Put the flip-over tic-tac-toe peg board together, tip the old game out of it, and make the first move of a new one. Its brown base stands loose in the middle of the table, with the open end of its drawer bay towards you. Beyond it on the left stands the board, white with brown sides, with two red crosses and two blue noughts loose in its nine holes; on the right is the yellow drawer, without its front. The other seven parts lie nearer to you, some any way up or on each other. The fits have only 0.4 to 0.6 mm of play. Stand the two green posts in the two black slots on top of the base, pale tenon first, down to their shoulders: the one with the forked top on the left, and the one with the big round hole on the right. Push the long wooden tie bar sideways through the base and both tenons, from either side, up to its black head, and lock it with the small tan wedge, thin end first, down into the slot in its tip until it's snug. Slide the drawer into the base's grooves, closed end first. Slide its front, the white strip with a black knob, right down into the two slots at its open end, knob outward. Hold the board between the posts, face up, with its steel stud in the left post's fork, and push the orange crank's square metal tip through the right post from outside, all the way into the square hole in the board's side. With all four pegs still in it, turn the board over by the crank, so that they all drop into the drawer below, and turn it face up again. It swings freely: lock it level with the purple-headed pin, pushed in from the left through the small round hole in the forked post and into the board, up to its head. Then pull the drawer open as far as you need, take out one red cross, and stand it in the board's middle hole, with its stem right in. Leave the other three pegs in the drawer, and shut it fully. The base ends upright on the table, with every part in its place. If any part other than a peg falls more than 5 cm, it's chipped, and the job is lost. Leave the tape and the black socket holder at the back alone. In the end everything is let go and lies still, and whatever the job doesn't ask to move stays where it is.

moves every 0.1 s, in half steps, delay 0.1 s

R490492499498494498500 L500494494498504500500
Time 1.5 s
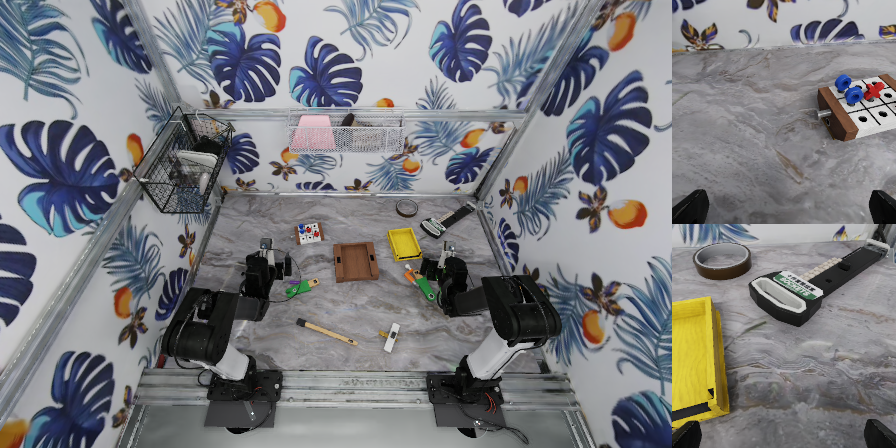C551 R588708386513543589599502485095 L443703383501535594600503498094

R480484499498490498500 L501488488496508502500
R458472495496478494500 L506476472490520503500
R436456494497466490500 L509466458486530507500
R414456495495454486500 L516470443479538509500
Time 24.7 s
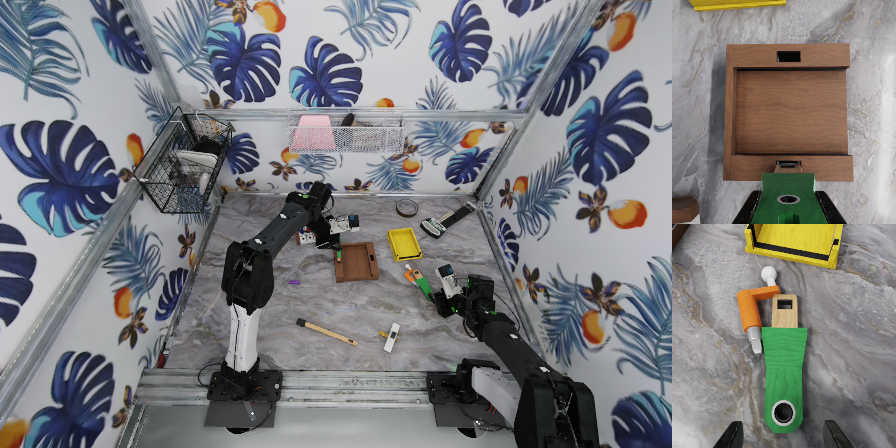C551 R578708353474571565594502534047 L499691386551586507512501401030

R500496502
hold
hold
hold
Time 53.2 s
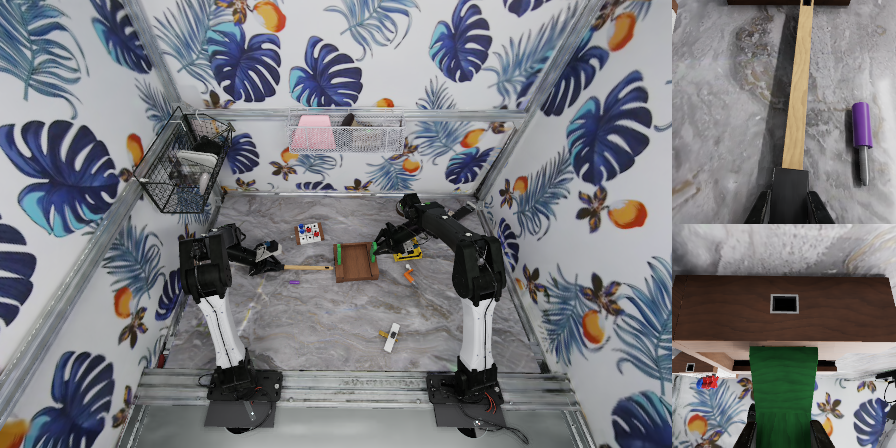C551 R534702389429570493508497400030 L446720381577563509513498401021

R500504498 L498496502504482498490
R500504498 L497486510508486501490
R500504498 L495478516512488501490
R500504500 L493476518512492501490
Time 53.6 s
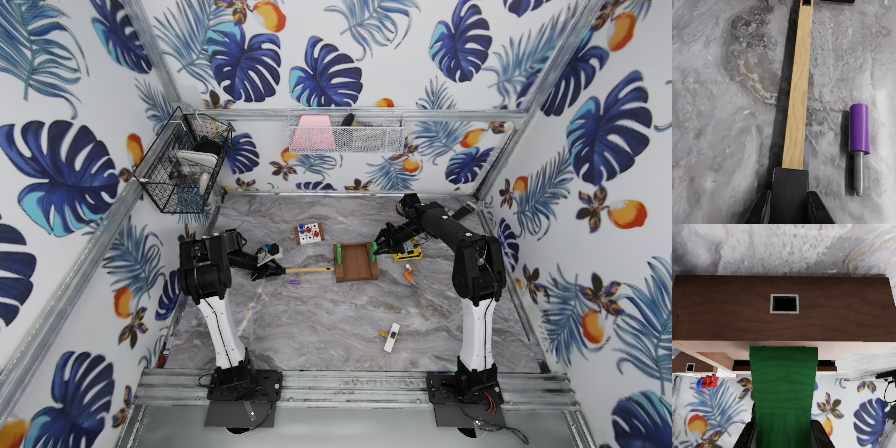C551 R534702389429570493508497400030 L447722379578562511519494402021

R500504498 L495480510510494501490
R500504498 L496482508510496501490
R500504498 L496482506510496501490
R500504498 L496484506508498501490
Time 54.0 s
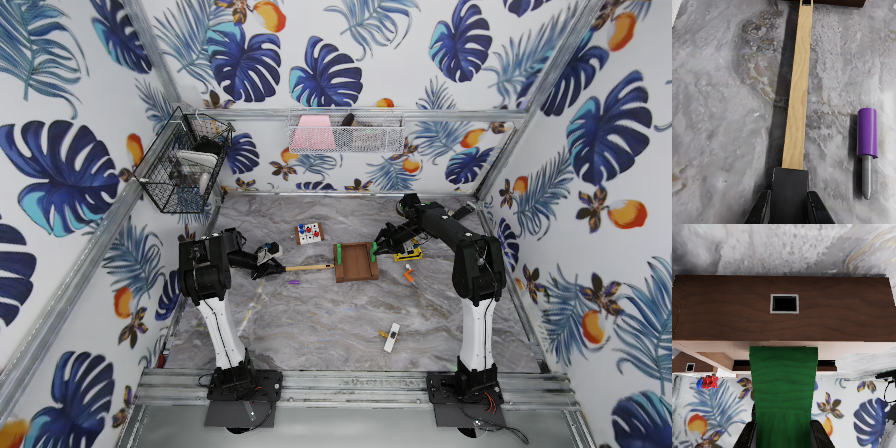C551 R534702389429570493508497400030 L447721380577562514521496402021

R500504498 L494488506506498500490
R500504498 L496496504
R500504498
R500504500
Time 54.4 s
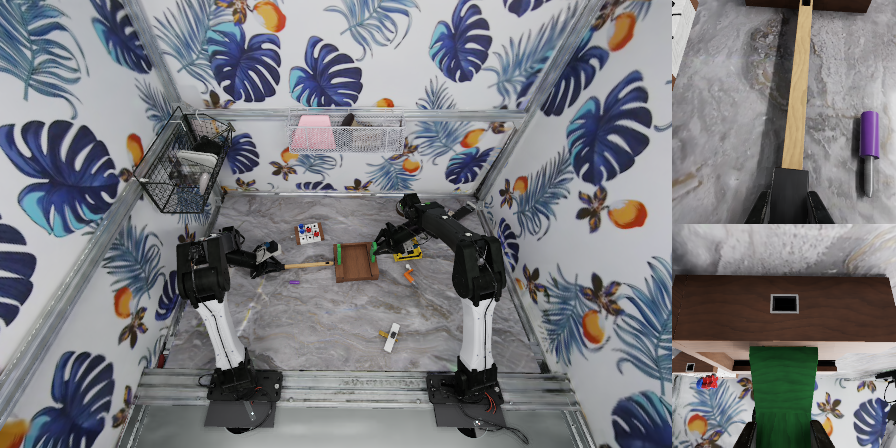C551 R534702389429570493508497400030 L446720381577561517522499402021

R500504498
R500504500
R500504498
R500504498
R500504500 L502500498
R500504498 L506500498
R500504498 L508500497
R500504500 L512500499500502500490
R500504500 L514498501
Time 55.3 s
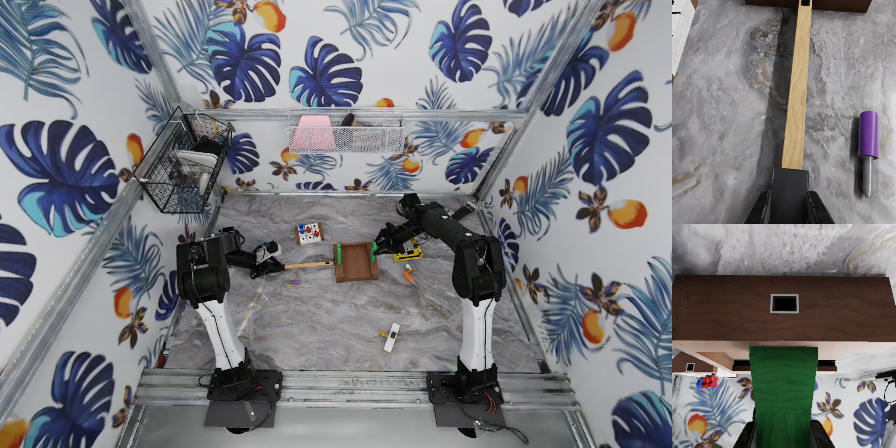C551 R534702389429570493508497400030 L446720380577561517523499403021

R500504500 L518498503
R502504498 L522500501
R502504498 L522500503
R500504498 L518500503
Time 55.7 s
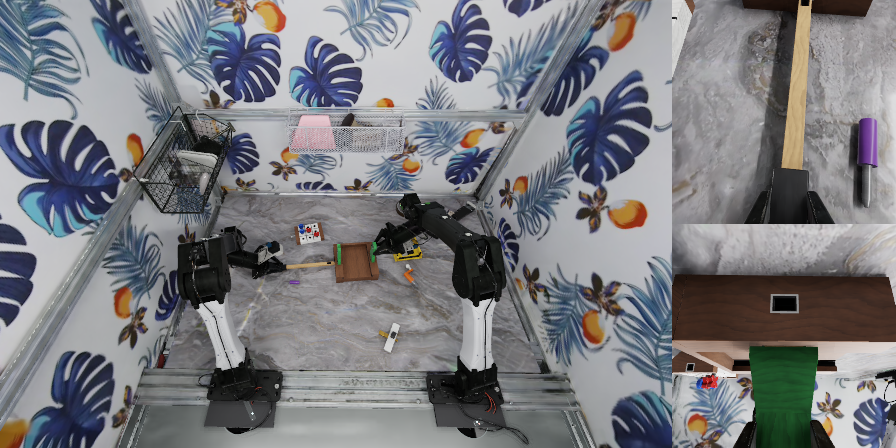C551 R534702389429570493508497400030 L448720380577561517522499403021

R502504500 L516500505
R502504500 L512500505
R500504498 L508498503
R500504500 L506498504
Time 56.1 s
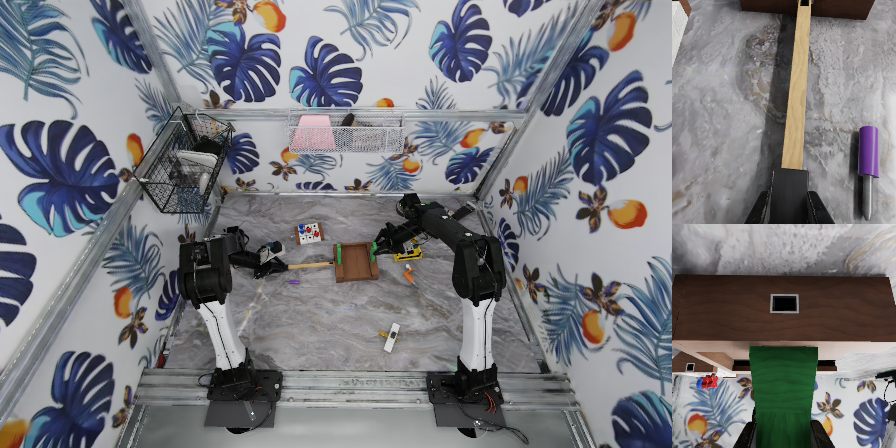C551 R534702389429570493508497400030 L449720380577562517522498403021

R502504498 L506498504
L506498504
R500504498 L506498504
R500504500 L504498504
R502504498
R502504500
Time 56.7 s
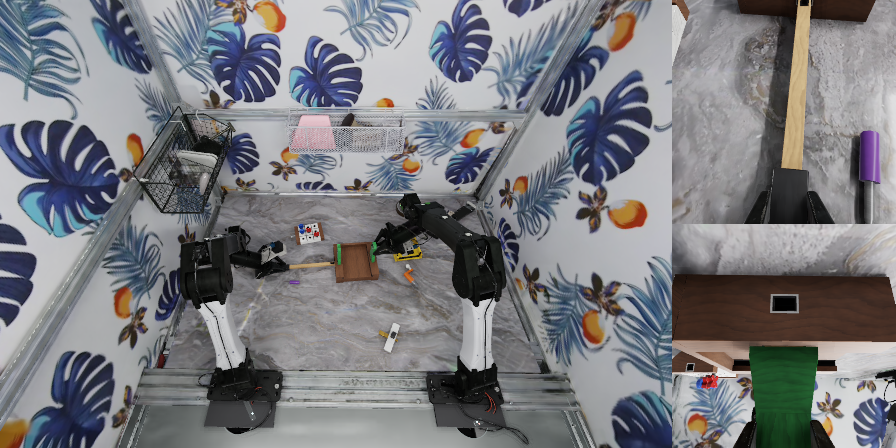C551 R534702389429570493508497400030 L450720381577561516522499402021

R502504500
R502504500
R500504498
hold
R502504500 L506500502
L514500501
R500504498 L520500503
L526500504
L524502504502500500490
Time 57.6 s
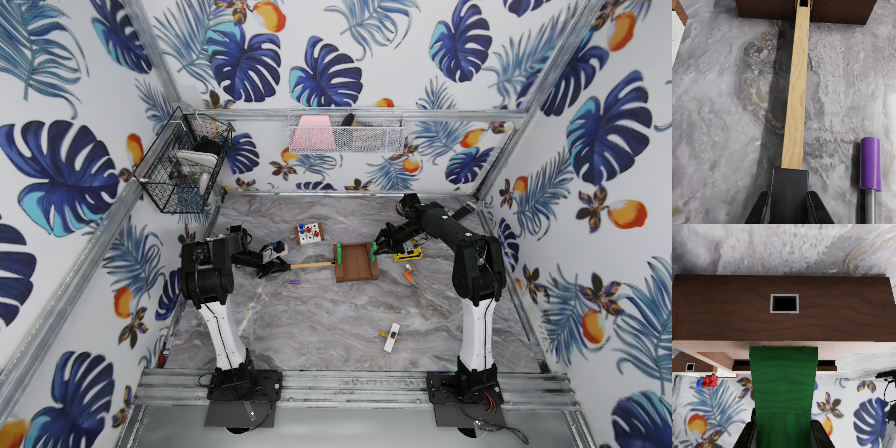C551 R534702389429570493508497400030 L452719381577562516521500402021

L522502503
R502504500 L516504503
L518504503
L518504503
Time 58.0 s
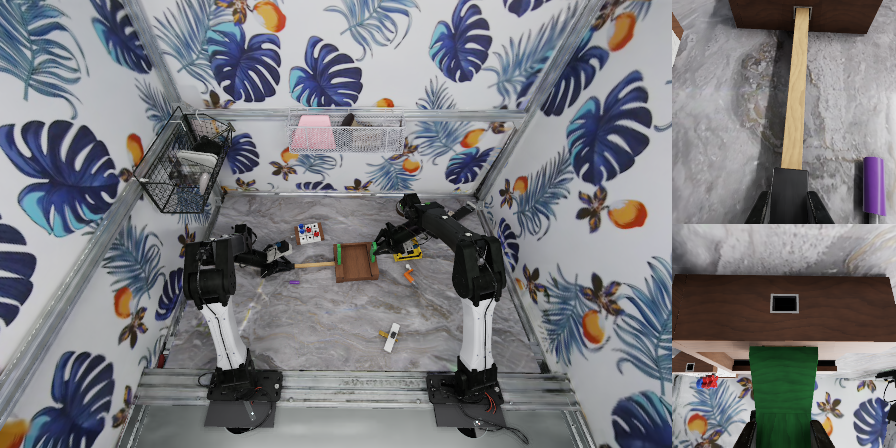C551 R534702389429570493508497400030 L455719381577561517521501402021

L514504503
L508504503
L504504502
L502504502
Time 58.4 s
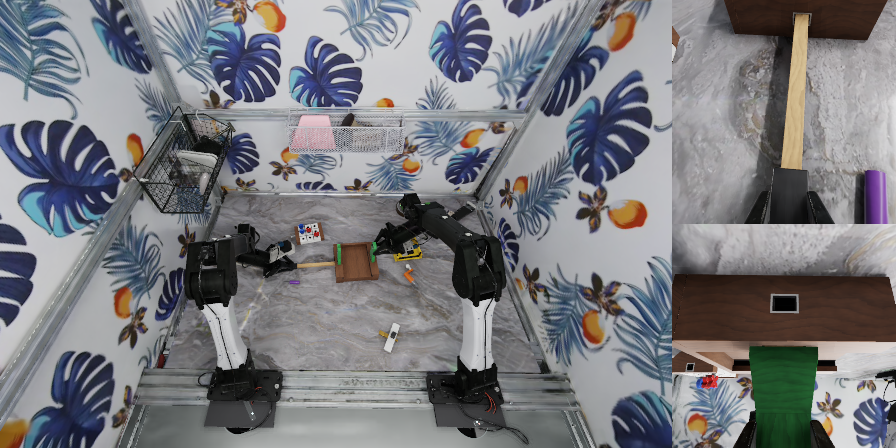C551 R534702389429570493508497400030 L457719382577561516520500402021

L502502502
L500502500
hold
hold
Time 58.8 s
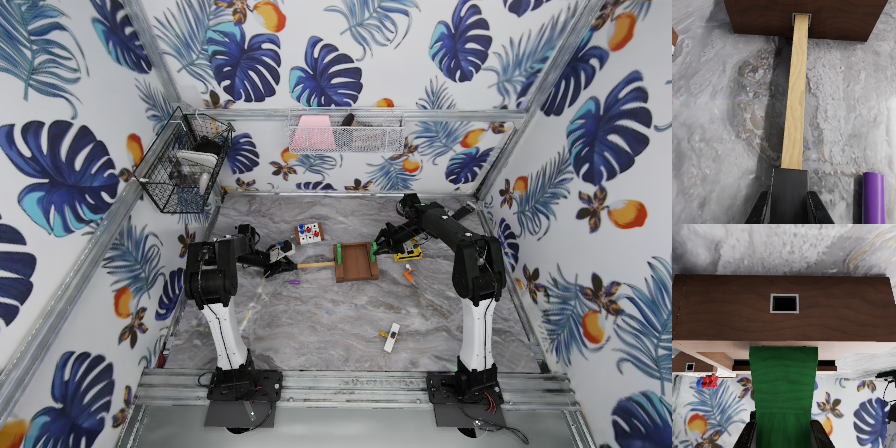C551 R534702389429570493508497400030 L458719381577561516521499402021

hold
hold
L506500500
L512500501
L526500502
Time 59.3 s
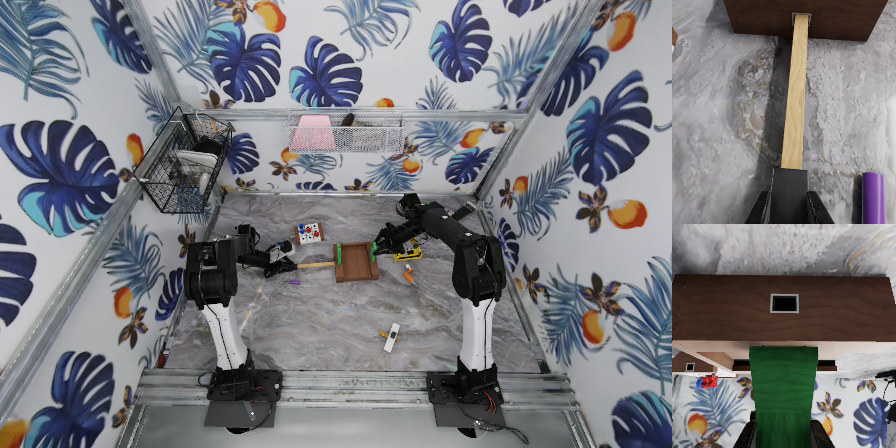C551 R534702389429570493508497400030 L458720381577561517521500402021

L540500505
L556500508
L569500510
L581500511498504494490
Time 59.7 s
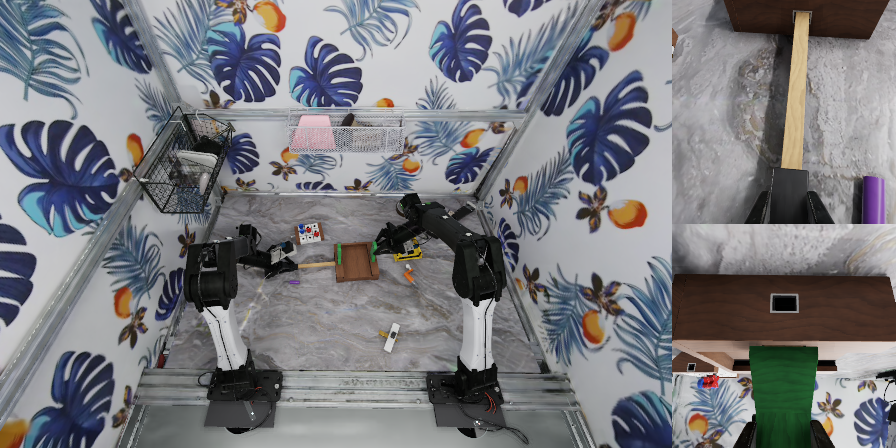C551 R535702390429570493507497400030 L459719381575563518523501403021

R492502496 L590498510499504492490
R487502491 L598498508499506492490
R481502489 L606496507499508490490
R477502487 L616492505499510486490
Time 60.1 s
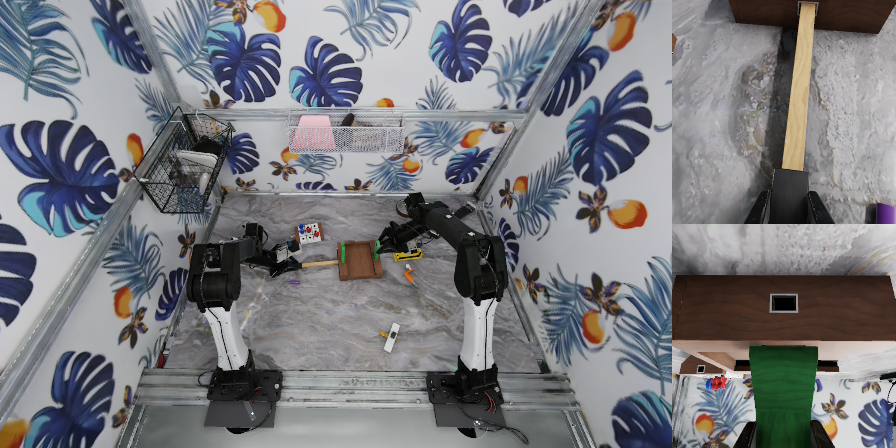C551 R538702391429570495505497400030 L462720383572566520525502403021

R473504486 L626492502499512484490
R469504484 L636490499501514482490
R465504484500494502490 L646490497501516478490
R459504483498494502490 L655490494502520476490
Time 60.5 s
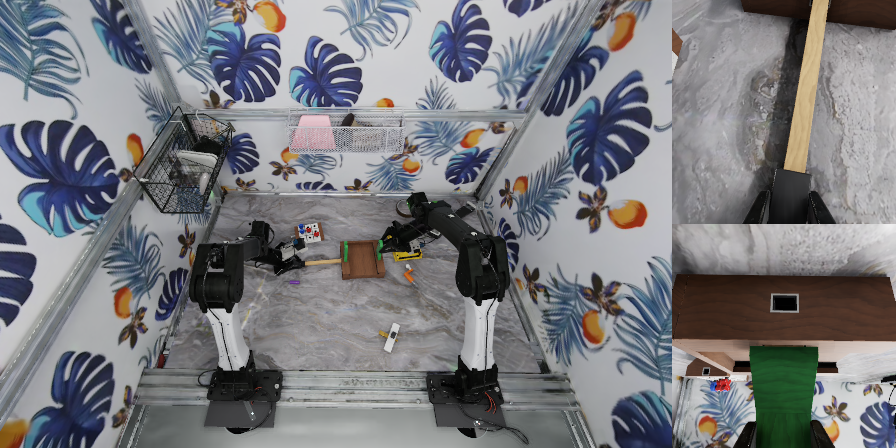C551 R541702391430572496504498400030 L464721385568570523529503404022

R453504481498492504490 L649490489502522472490
R449504479498492506490 L643490485502524472490
R447504479498490506490 L653490486502526470490
R445504478498490506490 L651488484502526470490
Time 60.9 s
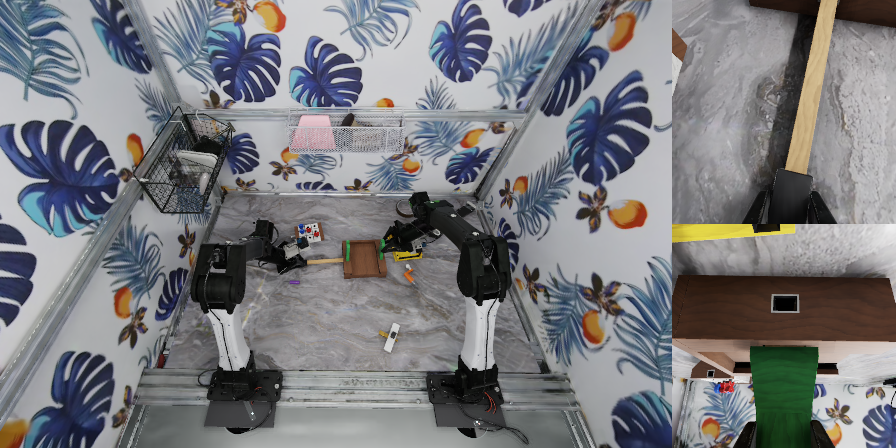C551 R542702392431572497503498400030 L466721386566571525532503405023

R443504478498490506490 L647488481502528468490
R441504478498490506490 L645488481502528468490
R439504476497490508490 L644488479502530468490
R439504476497490508490 L644488479502530466490
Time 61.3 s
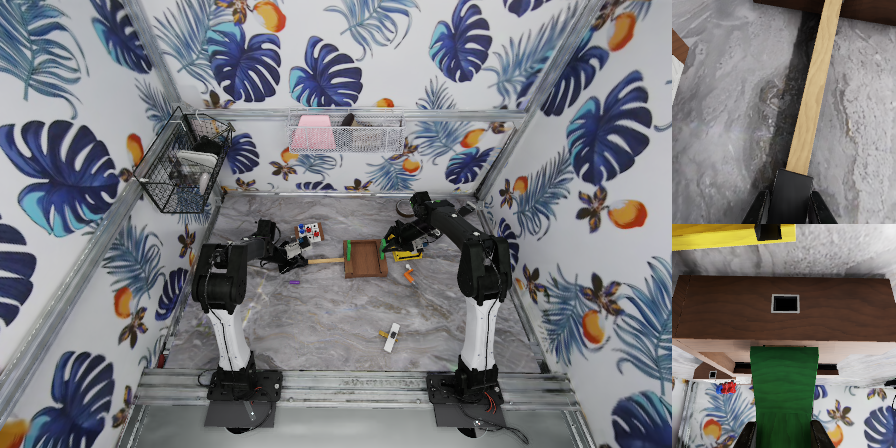C551 R543702392432573497502498400030 L467721387564572525533504406023

R439504476497488508490 L642486479502530466490
R439504476497488508490 L642488479502530466490
R439504476497488508490 L642486479502530466490
R439504476497488508490 L642486477502530466490
R439504476497488508490 L642486477502530466490
R437504476497488508490 L642486477502530466490
R437504476497488508490 L642486477502532466490
R437504476497488508490 L640486477502532466490
R439504476497488508490 L500500500500500500490
R437504476497488508490
R437504476497488508490 L498500498
R437504476497488508490
R437504476497488508490 L500502496
R437504476497488508490 L498500498498508496490
R439504476497488508490 L496500498499512492490
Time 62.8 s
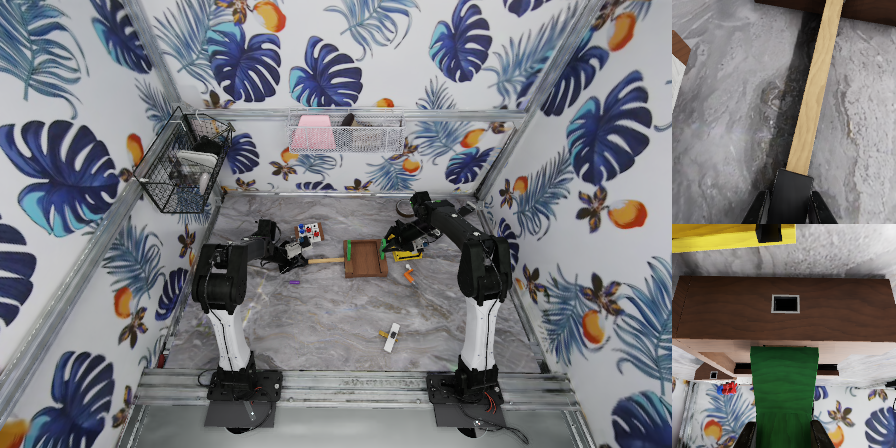C551 R543702392432573498502499400030 L467721387564572526533504406023

R439504476497488508490 L494498500499522486490
R443502476496488508490 L496496500499530480490
R453504477496490508490 L498498500497532478490
R467504480496492508490 L498500496497530478490
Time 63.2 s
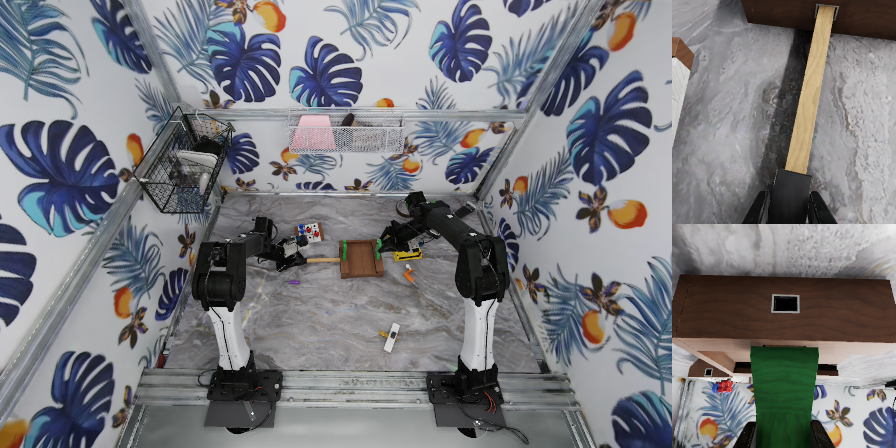C551 R539702392431573497503499400031 L465720388568570521527503404023

R473504480496492506490 L502498494499528478490
R475504478494492506490 L502500494499520482490
R475504478494492506490 L504500494499514486490
R475504478494492506490 L504500494499510490490
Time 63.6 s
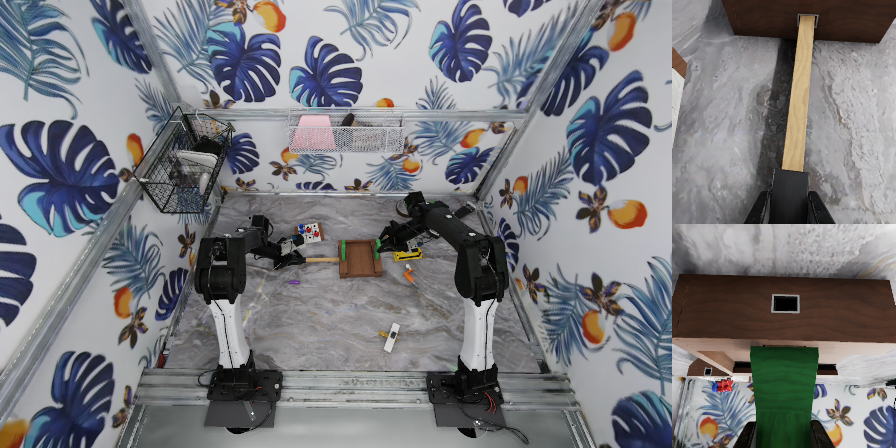C551 R538702392431572497503499400031 L465719388574566515518502402021

R475504478496492506490 L504500496499508490490
R475504478496492506490 L504500496497506490490
R475504478494492506490 L504502496497504492490
R475504478494492506490 L504502496496502494490
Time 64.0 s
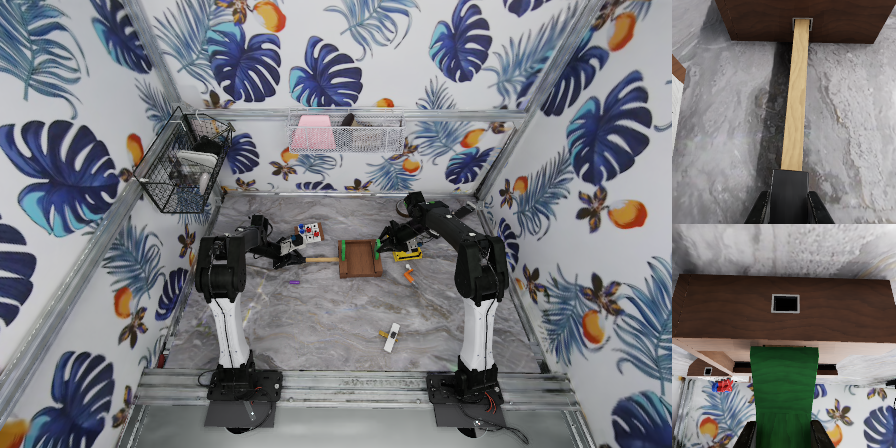C551 R538702392431572497503499400031 L465719388576564513515503401021

R475504478494492506490 L504500496
R475504478494492506490 L504500496
R475504478494492506490 L504500496
R475504478494492506490 L504500498
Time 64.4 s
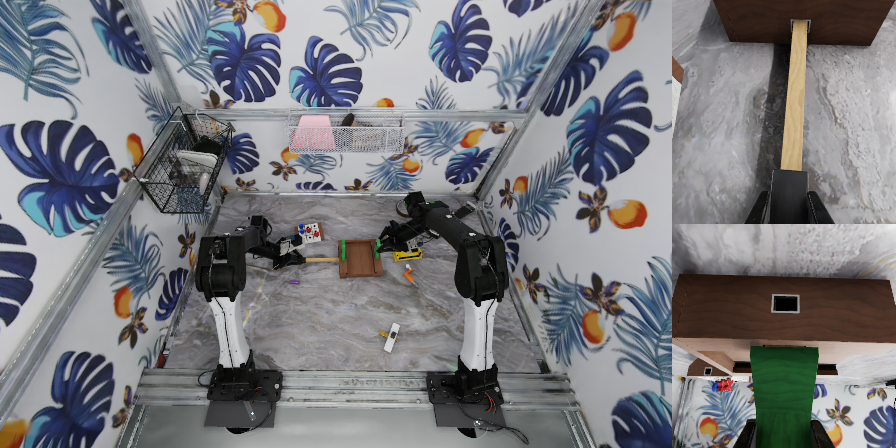C551 R538702392431572497503499400030 L465720388577563512515501401021

R475504478496492506490
R475504478494492506490
R475504478494492506490
R475504478494492506490
R475504478494492506490 L506502498500502500490
R475504478496492506490 L514504495
R475504478494492506490 L526504496
R475504478494492506490 L538504496
R475504478494492506490 L552502497
R475504478496492506490 L566502498
R475504478496492506490 L580502499
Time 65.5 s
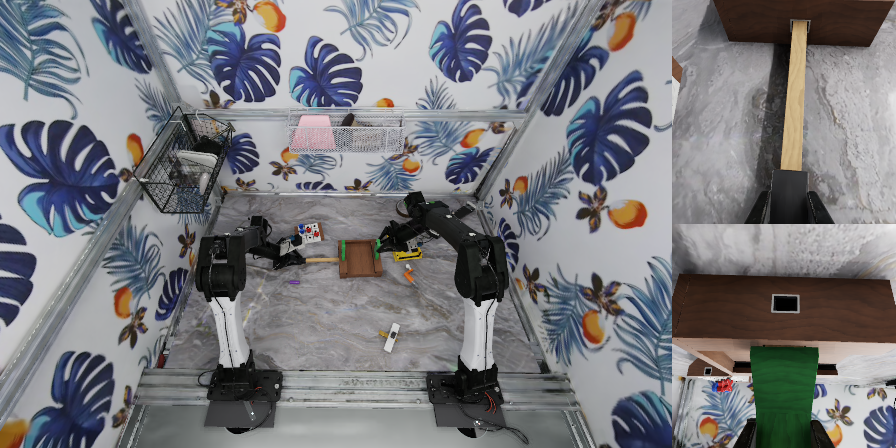C551 R538702392431572497503499400030 L465720388577563512515501401021

R475504478494492506490 L594500500
R475504478494492506490 L608498501
R475504478496492506490 L622496504502506496490
R473504476496490506490 L632494502503508492490
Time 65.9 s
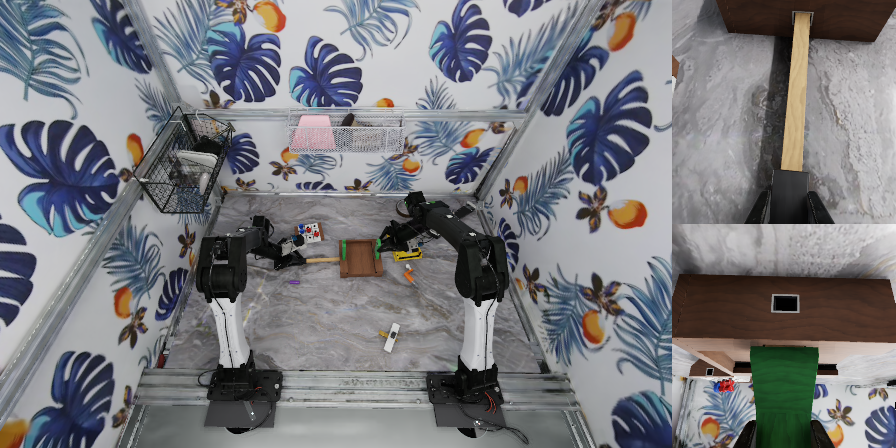C551 R539702392431572498502499400030 L466720388574566513517500402021

R468504474494490506490 L638494501503508490490
R462504472494488506490 L648494499503510490490
R458504471494488506490 L642492497503510488490
R456504469496486506490 L653492494503512486490
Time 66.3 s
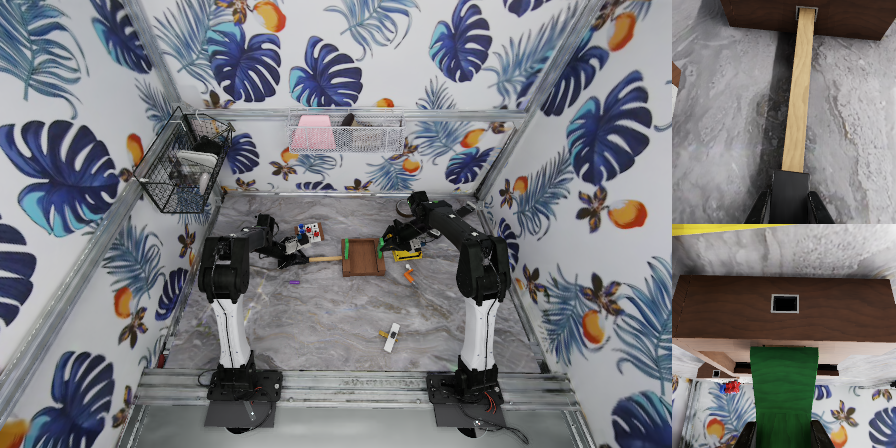C551 R541702393432573499501499400030 L468721389572568514520500402021

R452504469496486508490 L651492494505514484490
R450504467496486508490 L649492491505514484490
R450504467494486508490 L647492491505516482490
R448504467496484508490 L500500500500500500490
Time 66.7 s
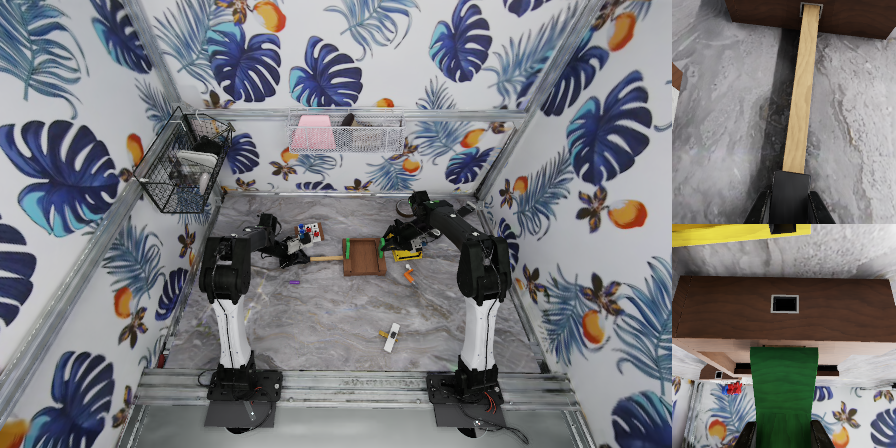C551 R542702393432573499500499400030 L469721390570570515521500402022

R450504467496484508490 L500500500500500500490
R448504467496484508490 L496500498
R448504467496484508490
R450504467496484508490
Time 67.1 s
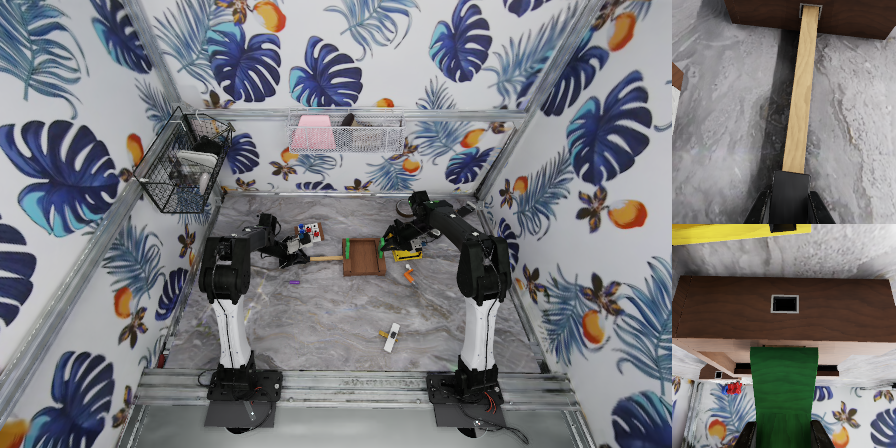C551 R542702393432573499500499400030 L469720390570569515521500402022

R452504467494486508490
R454504467494486508490 L504500500
R454504467494486508490 L504500500
R454504467494486508490 L502500500
R454504467494486508490 L500500498
R454504467494486508490 L495500492
R454504467494486508490 L489500487500498502490
R454504467494486508490 L485498483
R454504467494486508490 L479498477
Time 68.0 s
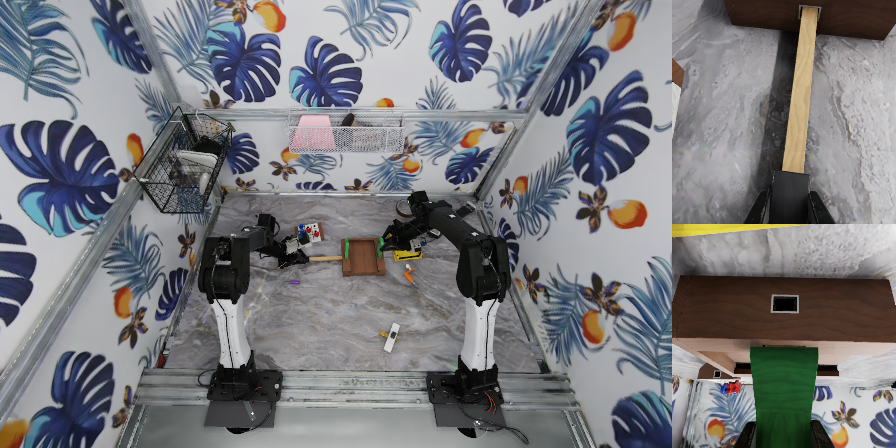C551 R541702393432573499500500400030 L468720390571569515520500402022

R456504467494486508490 L476498472
R456504467494486508490 L470496466498494506490
R460504469494486508490 L470496464498494506490
R464504472494488508490 L470496466496494508490
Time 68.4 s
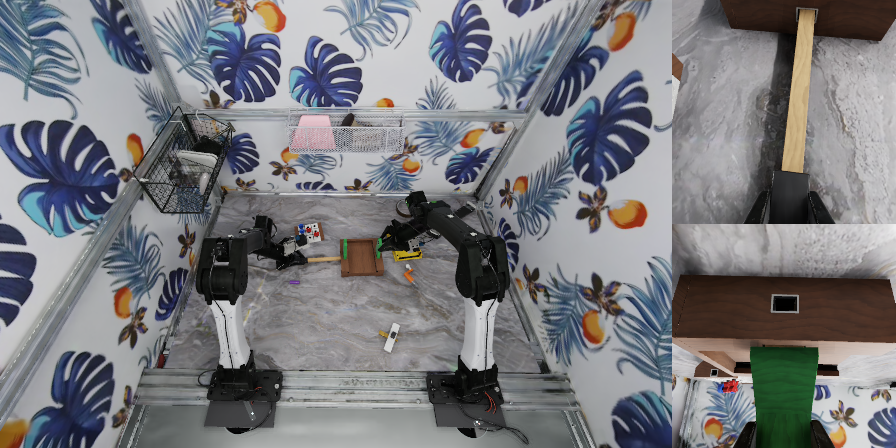C551 R539702393431573499502500400030 L466720388572568516521501402021

R470504474494490506490 L474496472496496508490
R477504477494492506490 L476496472496496508490
R479504477494492506490 L474496470497496508490
R479504479494492504490 L474496468496496508490
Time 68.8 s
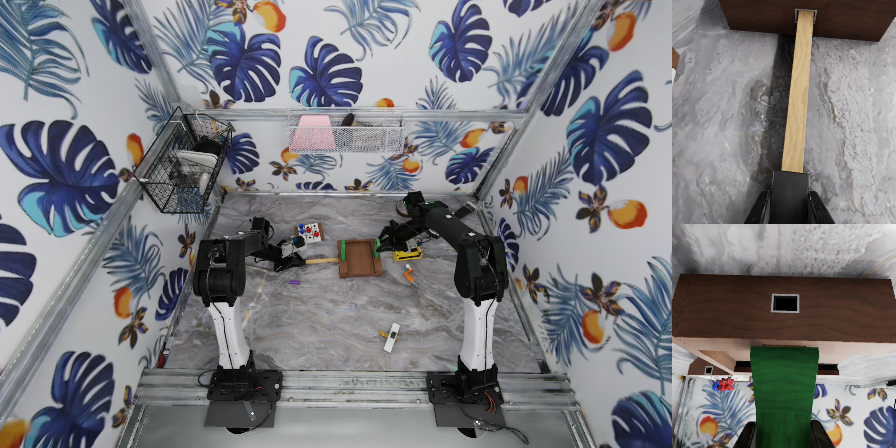C551 R538702392431572498504500400030 L465720386572567516522501402021

R481504479494494504490 L476496470496496508490
R485504481494494504490 L478496475497496510490
R485504481494494504490 L480496475497496510509
R487502481494496504490 L479496477497496510500
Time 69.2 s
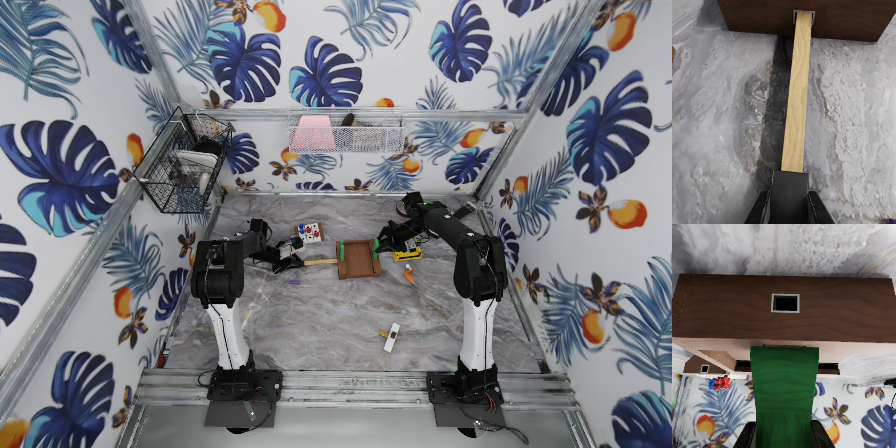C551 R537702392430572497505500400030 L464720385572567517522500403021

R489502483494496502490 L481498481497498510500
R489504483494496502490 L481498483497498510500
R489504483494496502490 L481498483497496510500
R489504483494496502490 L481498483497496510514
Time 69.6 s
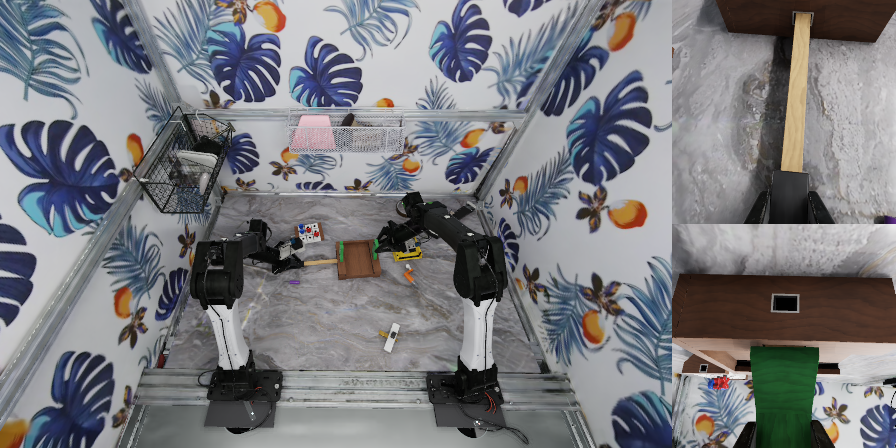C551 R536702392430571496505500400030 L463720384572567517522501402021

R489504483494496502490 L483500483495496510511
R491502483494496502490 L485504489496498508506
R491504483494496502490 L484510497497498508500
R493504486494496502490 L488512499499498508500
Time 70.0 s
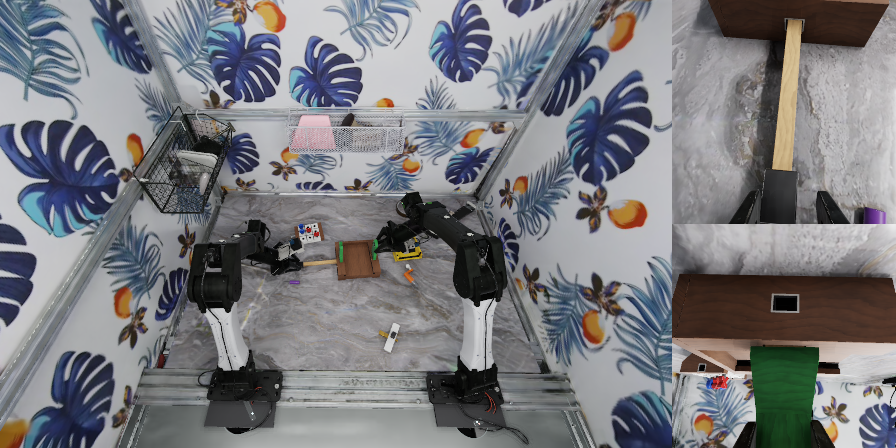C551 R536702391430571496506500400030 L463718382572568516523500403033

R493502486494498502490 L490512501499498508500
R493502486494498502490 L494510502
R493504486494498502490 L496506502
R493504486494498502490
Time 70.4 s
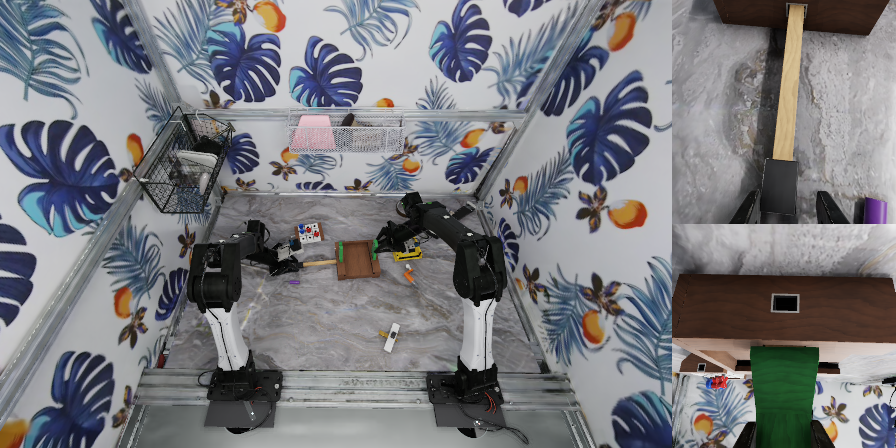C551 R536702391430571496506500400030 L461719382569570516523499403033

R493504486494498502490
R495502486494498502490
R495504486494498502490
R493504486494498502490
R493504486494496502490
R493504486494496502490
R493504486494498502490
R493502486494498502490
R493504486494498502490
R493504486494498502490
R495504486494498502490
R495502486494498502490
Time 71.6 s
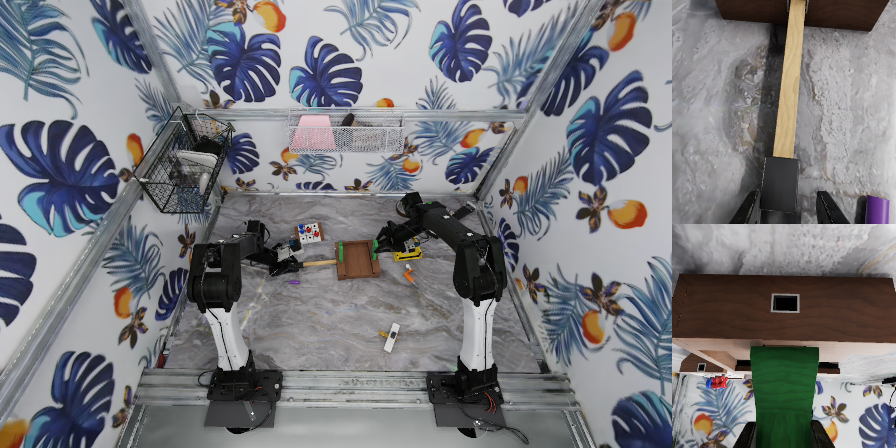C551 R536702391430571496506500400030 L461719382569571517523500403033

R497502492498498502490 L502500502500502498500
R500500498500500500490 L504502502500502496500
R502498502 L504502502
R500500500 L506504504503506488500
L508506506503508482500
R500502500 L509508509504510476500
L511508509504512472500
L513502513508514470500
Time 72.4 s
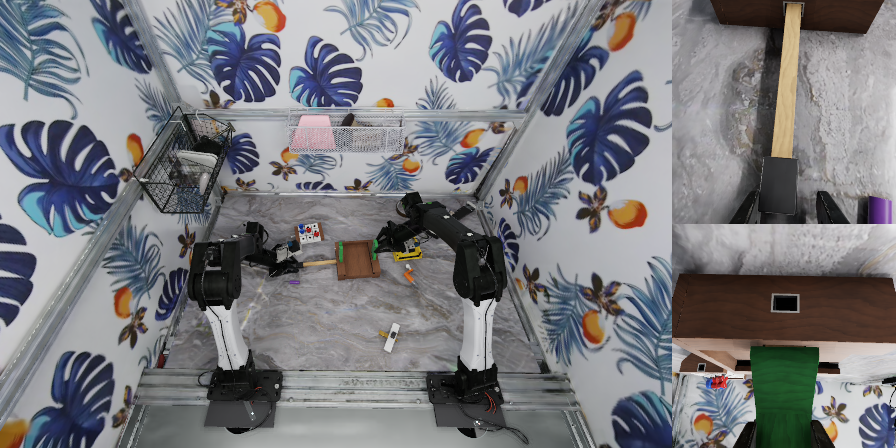C551 R536702391430571496506500400031 L461721382573566515521499402033

L515498513508514470500
L513496509506512474500
L512496505503510478500
L510496501501506484500
